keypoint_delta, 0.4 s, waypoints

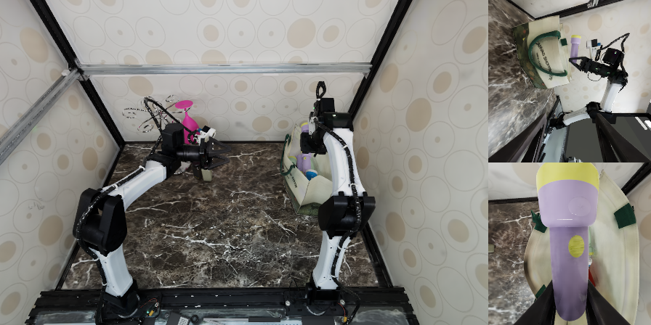R 249 619 581, -1 90 43, 100 3 -4, 34. L -56 589 526, 99 12 6, 13 -98 -15, 70. Camera 878, 1 77 64, 100 -1 0

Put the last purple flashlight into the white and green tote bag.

R506496503521499505492496505 L498503499498502496501494496
